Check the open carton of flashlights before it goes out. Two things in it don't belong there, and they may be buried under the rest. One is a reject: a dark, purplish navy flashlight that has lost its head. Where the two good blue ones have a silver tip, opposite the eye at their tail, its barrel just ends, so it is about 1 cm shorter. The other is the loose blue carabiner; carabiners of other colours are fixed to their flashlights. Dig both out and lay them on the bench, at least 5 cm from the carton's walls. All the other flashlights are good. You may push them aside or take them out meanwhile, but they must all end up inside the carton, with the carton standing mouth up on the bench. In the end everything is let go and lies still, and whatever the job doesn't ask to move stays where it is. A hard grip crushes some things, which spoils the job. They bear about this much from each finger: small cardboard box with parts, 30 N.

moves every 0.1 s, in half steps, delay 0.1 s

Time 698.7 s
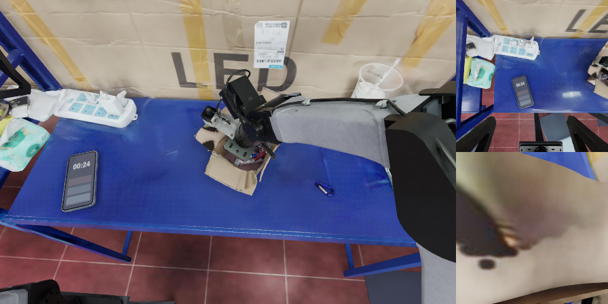C558 R501633342480588542550472582013 L414558315504587550600499495092

R503498498499500498488
R505490497
R506476494
R507462493
R513434491501500502490
R518406488505500504490
R526370485514500510490
R531340489522500514490
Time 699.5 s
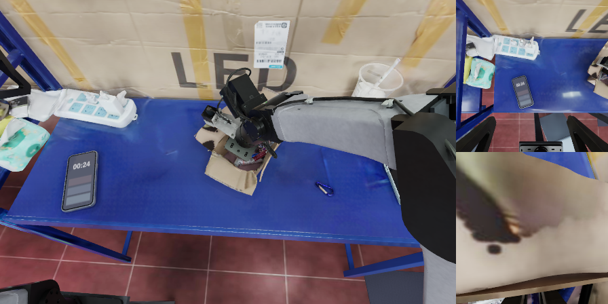C558 R502630340480589542550472582013 L414558315504587550600499495092

R530354492522500514490
R526384495518500509490
R526432495509500503490
R524462496
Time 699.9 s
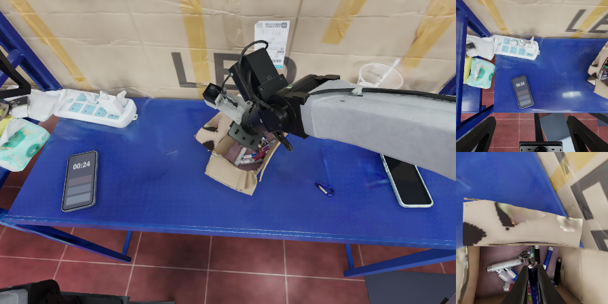C558 R503612339474582550552468579013 L414558315504587550600499495092

R522470497
R522468500
R522468500
R522468500
R522466500
R522466500
R522468500
R522468500
R522468500
R522466500
R522468500
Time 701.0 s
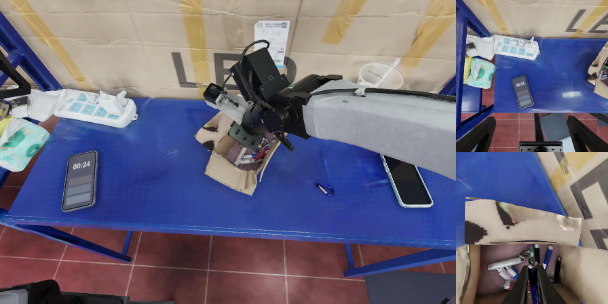C558 R503612339474582550552468579013 L414558315504587550600499495092

R519468499
R514470500
R513470498
R513470498
R513470498
R512470499
R513468501
R512468499
R512468499
R513468501
R513468501
R513468501
R519452499507500503490
R523436499509500506490
R542400494512498511490
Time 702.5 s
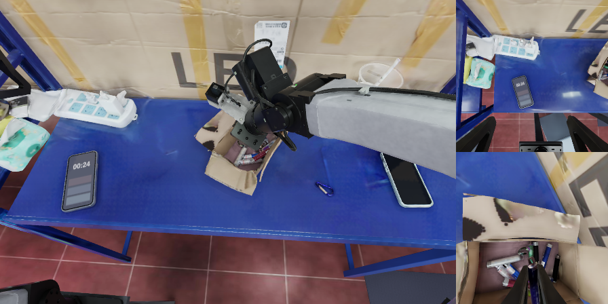C558 R505611339474582551553468579013 L414558315504587550600499495092

R557372491516498516490
R575390483511496512490
R584422478503494508490
R582462472497492502490
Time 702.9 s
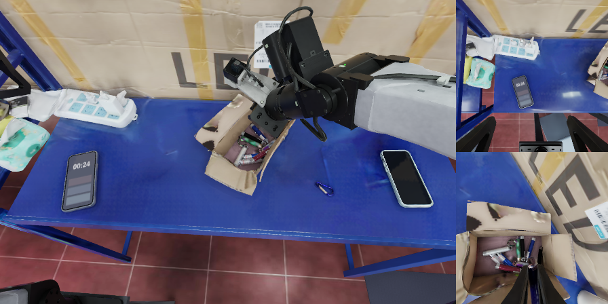C558 R516594339470576557557466575013 L414558315504587550600499495092

R581490467490492499490
R581494463490490499490
R584486463491490501490
R558480471496490501490
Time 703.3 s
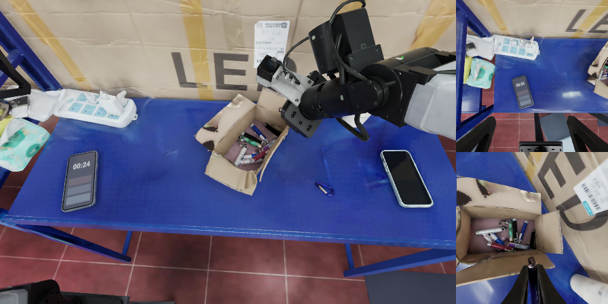C558 R530596335472580553557470577013 L414558315504587550600499495092

R555478470496490501490
R558484468494488502490
R575488462491488501490
R565484468494492502490
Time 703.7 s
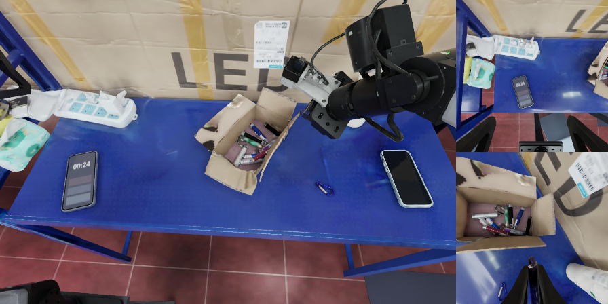C558 R541596333472582550556472578013 L414558315504587550600499495092

R559494465494490502490
R557504462492488503490
R555510461492488503490
R548530468492490503490
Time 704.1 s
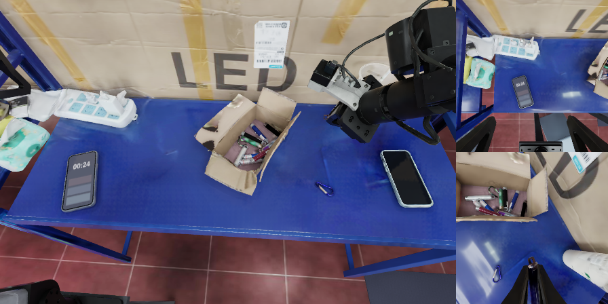C558 R553598331473584547557475578013 L414558315504587550600499495092

R527546472495488503490
R519560478495488503490
R513562491496490505490
R509562506498492504490
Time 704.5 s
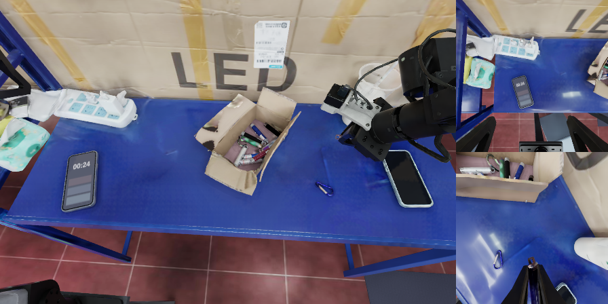C558 R558607325473588540555480581013 L414558315504587550600499495092

R505574511495492503490
R502560511496492505490
R501562509493494504490
R498558511493494504490
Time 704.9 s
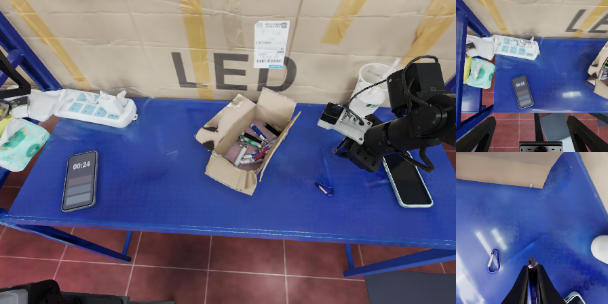C558 R560619325473590534554485583013 L414558315504587550600499495092

R494562509491496504490
R495548503491496504490
R495538503496496505490
R496532505
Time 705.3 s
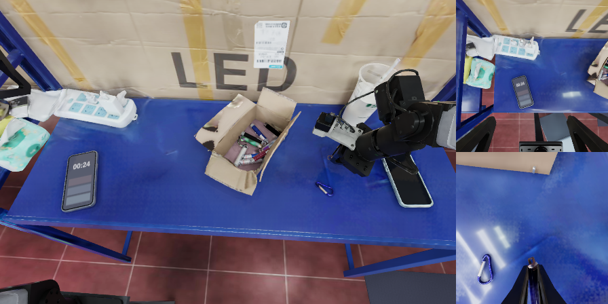C558 R560628325473592529554489584013 L414558315504587550600499495092

R495534503
R496532501498496504490
R495526503498496504490
R495522503498496504490
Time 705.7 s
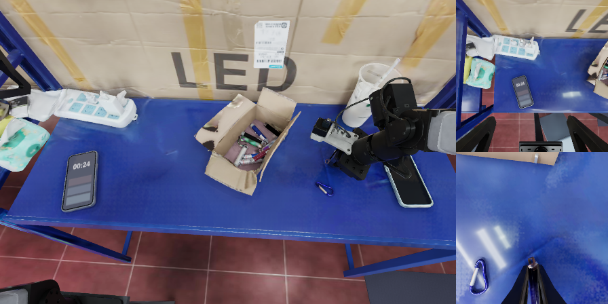C558 R560632325473592528554490584013 L414558315504587550600499495092

R496522501498496504490
R494518499
R495520496498496504490
R496526493496496505490
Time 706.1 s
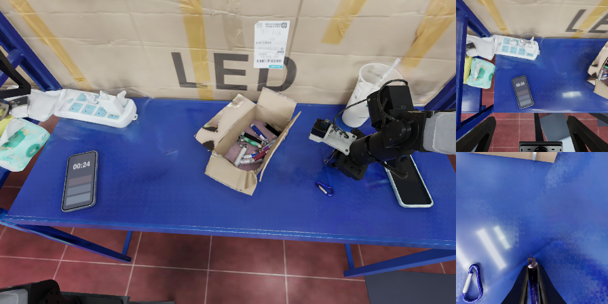C558 R560634326473592529554489584013 L414558315504587550600499495092

R496524491495496503490
R497524488493496504490
R497524485492496503490
R497524485492496503490
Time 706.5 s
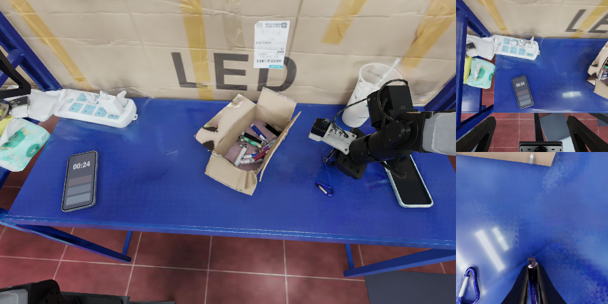C558 R560634327473591530553488584013 L414558315504587550600499495092

R497524485492496503490
R497524485492496503490
R497524485492496503490
R497524485492496503490
R498516489492498503520
R499506496491498504520
R501494497491498504517
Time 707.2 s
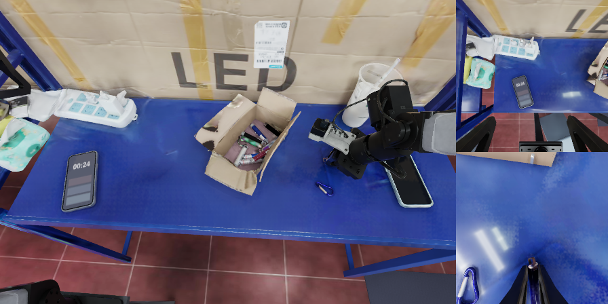C558 R560634328473591531553488584031 L414558315504587550600499495092

R499478496492498503500
R499444496495498503500
R501412497
R500372493506498506500
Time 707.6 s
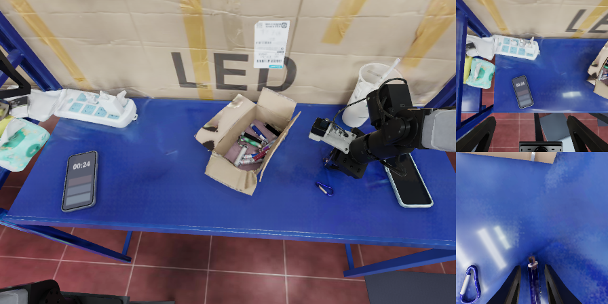C558 R560633327473592527553491584032 L414558315504587550600499495092

R502342484515498504500
R504326471519498507500
R503324462519496507500
R502358463514496507500
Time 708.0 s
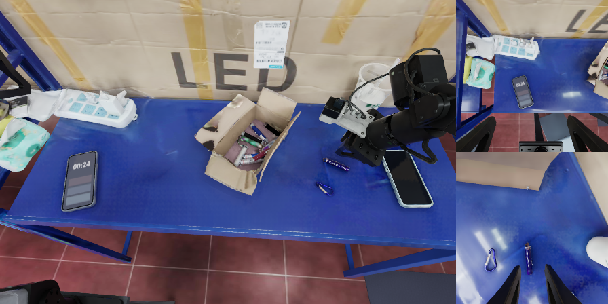C558 R561610326472589536553483583032 L414558315504587550600499495092

R498390465509496506500
R496432472502496506500
R497456481
R498462487
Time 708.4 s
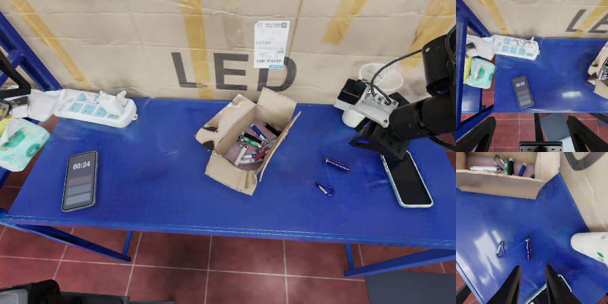C558 R561601322471588537553482583032 L414558315504587550600499495092

R499462491505498504500
R497460495506498506500
R498460497508498504500
R498460497508498504500
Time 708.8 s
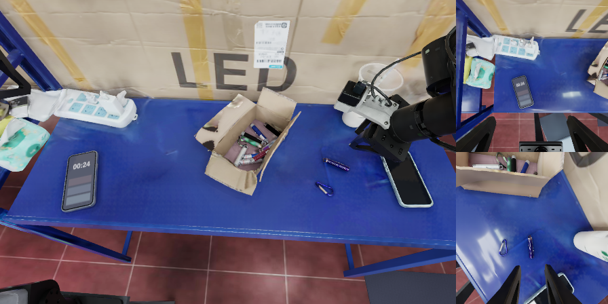C558 R561602322471589536553483583032 L414558315504587550600499495092

R498460497508498504500
R498460497508498504500
R498460497508498504500
R497462499508498504500
R497472499505498504500
R497488499
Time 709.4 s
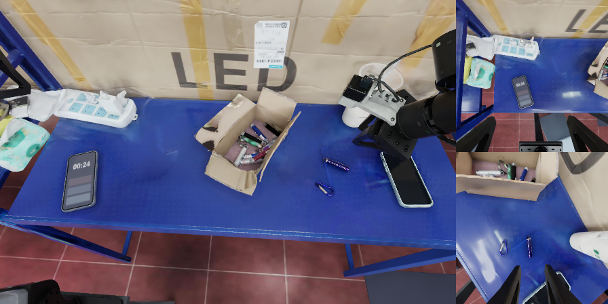C558 R561597322470587539553481583032 L414558315504587550600499495092

hold
hold
hold
hold
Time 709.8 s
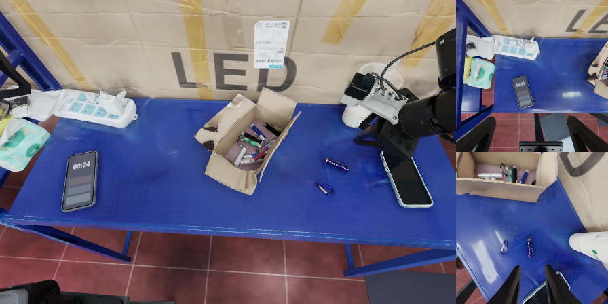C558 R561596321469587539553482583032 L414558315504587550600499495092

hold
hold
hold
hold
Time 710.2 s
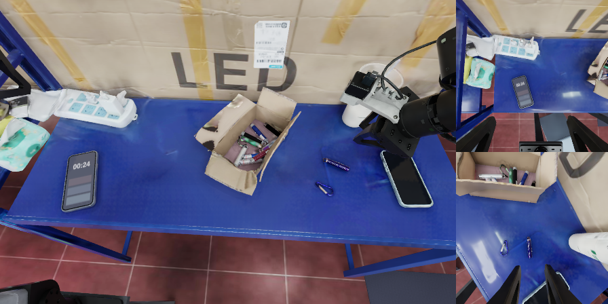C558 R561596321469587539552481583032 L414558315504587550600499495092

hold
hold
hold
hold
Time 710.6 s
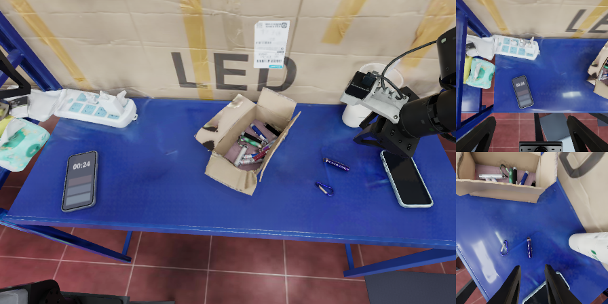C558 R561596321469587539552481583032 L414558315504587550600499495092

hold
hold
hold
hold
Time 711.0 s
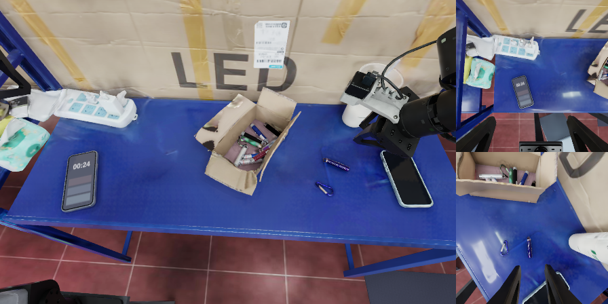C558 R561596321469587539552481583032 L414558315504587550600499495092

hold
hold
hold
hold
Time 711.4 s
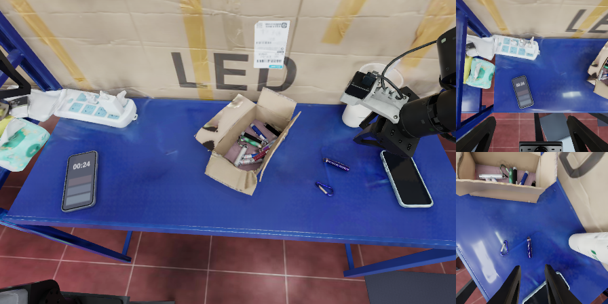C558 R561596321469587539552481583032 L414558315504587550600499495092

done
